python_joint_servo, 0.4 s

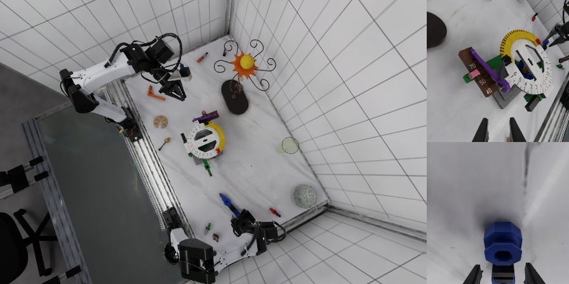R joints -21 111 78 -65 -14 55, 310 -381 37, -6 28 -96, -98 -22 -1, 42. L joints 6 84 78 -62 50 25, 323 210 241, 31 -73 -61, -58 -65 48, 21. Camera 297 -149 976, 8 16 -98, 89 -45 0
right.servo_j([-0.370, 1.943, 1.366, -1.131, -0.247, 0.964])
right.gripper.move(0.042)
left.servo_j([0.110, 1.458, 1.354, -1.088, 0.867, 0.434])
left.gripper.move(0.021)

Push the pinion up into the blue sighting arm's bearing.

right.servo_j([-0.135, 1.688, 1.195, -1.003, 0.068, 1.243])
right.gripper.move(0.050)
left.gripper.move(0.020)
